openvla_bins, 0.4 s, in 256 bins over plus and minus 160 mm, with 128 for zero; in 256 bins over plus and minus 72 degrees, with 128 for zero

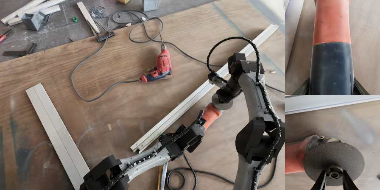R 371 21 849, 7 45 89, 82 -53 20, 28. L 221 177 840, 51 -6 86, 69 62 -37, 62. Camera 865, -2 -49 -87

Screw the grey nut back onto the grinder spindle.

127 128 129 132 157 185 56 128 128 128 128 128 128 152
